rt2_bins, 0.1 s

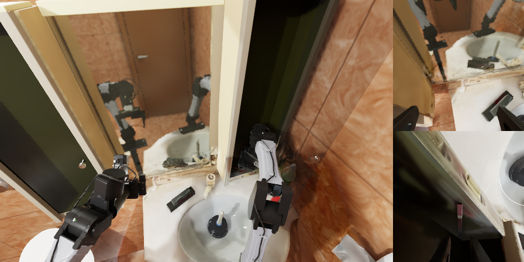R 418 -281 166, 21 21 -96, -92 36 -13, 24. L 280 176 316, 84 1 -54, 0 -100 -1, 92. Camera -69 -60 895, 71 -1 -71, -3 -100 -1

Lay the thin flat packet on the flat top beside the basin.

0 131 128 128 129 128 126 191 128 128 128 128 128 128 0
